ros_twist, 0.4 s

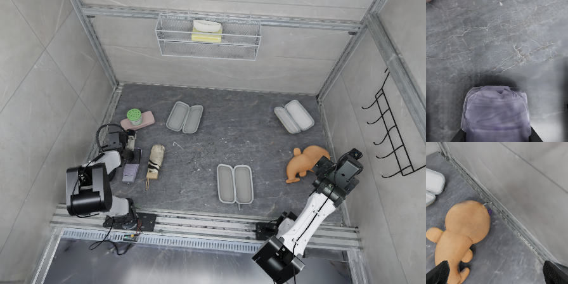R 197 -469 202, 58 -49 -65, -64 -77 1, 94. L 287 357 16, 46 1 -89, 1 -100 0, 46. Camera -180 -24 985, 51 2 -86, 7 -100 2

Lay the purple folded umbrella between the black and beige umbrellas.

right_twist: {linear: {x: 0.000, y: 0.000, z: 0.000}, angular: {x: 0.00, y: 0.00, z: 0.00}}
right_gripper: {position: 0.094}
left_twist: {linear: {x: 0.000, y: 0.001, z: 0.001}, angular: {x: 0.01, y: 0.00, z: 0.00}}
left_gripper: {position: 0.080}
